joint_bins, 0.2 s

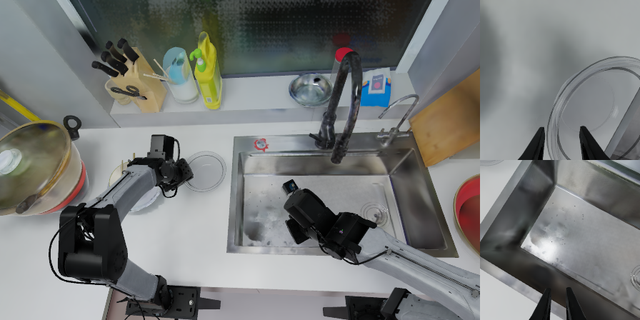R joints 52 78 51 -35 10 19, 226 -71 331, 43 27 -86, 50 -86 -1, 17. L joints -1 98 61 -33 4 -34, 372 289 273, 35 -8 -93, 48 -84 25, 37. Camera -1 0 1068, 48 12 -87, 6 -99 -10

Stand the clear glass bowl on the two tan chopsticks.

128 128 128 128 128 128 46 128 127 128 128 128 128 103
